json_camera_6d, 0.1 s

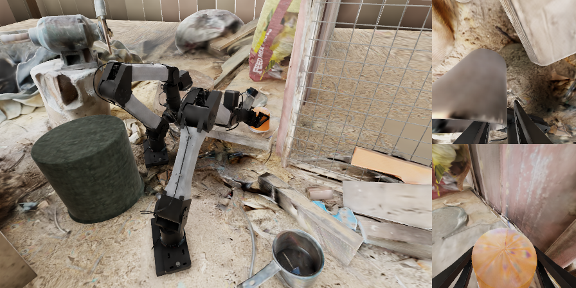R 194 -133 1113, 83 -11 55, 53 47 -70, 88. L -171 -101 1164, 7 75 66, 62 49 -62, 36. Camera 695, 0 -80 -59
{"right": {"position": [0.194, -0.133, 1.113], "rotation": [0.184, -0.873, -0.451, 0.532, 0.475, -0.701], "gripper": 0.088}, "left": {"position": [-0.171, -0.101, 1.164], "rotation": [0.782, -0.453, 0.427, 0.619, 0.488, -0.616], "gripper": 0.036}}

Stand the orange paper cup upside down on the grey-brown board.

{"right": {"position": [0.193, -0.136, 1.117], "rotation": [0.180, -0.869, -0.462, 0.548, 0.478, -0.686], "gripper": 0.085}, "left": {"position": [-0.171, -0.101, 1.164], "rotation": [0.782, -0.453, 0.428, 0.620, 0.487, -0.615], "gripper": 0.036}}
